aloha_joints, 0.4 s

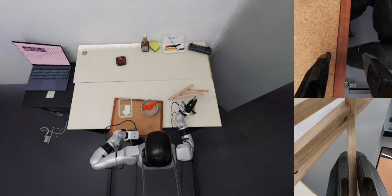R joints -18 -24 14 6 -21 2 -68, 324 -271 201, 58 -52 63, -81 -46 36, 10. L joints 30 81 2 -47 -18 17 -49, 106 137 48, -1 -57 -82, -100 2 0, 42. Camera 30 41 1096, 33 1 -94, -2 -100 -2
[0.523, 1.408, 0.040, -0.814, -0.306, 0.293, -0.863, 0.52, -0.316, -0.412, 0.248, 0.112, -0.370, 0.031, -1.191, 0.12]

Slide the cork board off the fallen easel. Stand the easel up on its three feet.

[0.523, 1.408, 0.040, -0.814, -0.306, 0.293, -0.863, 0.51, -0.309, -0.407, 0.262, 0.192, -0.373, -0.044, -1.222, 0.00]
